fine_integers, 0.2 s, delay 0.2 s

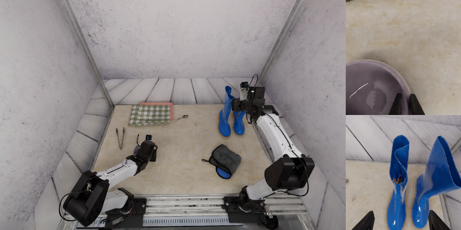R 456 -318 313, 83 -6 -56, 0 -99 10, 68. L 287 202 60, 69 -6 -73, -10 -99 -2, 8. Camera -149 63 886, 67 0 -75, -1 -100 0
45579,-31820,31284,26909,728,14325,6758,28727,20208,6039,28950,-1563,11541,842

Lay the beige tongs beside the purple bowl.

45577,-31821,31296,26907,727,14329,6764,28644,20069,6035,28925,-1679,11419,4018
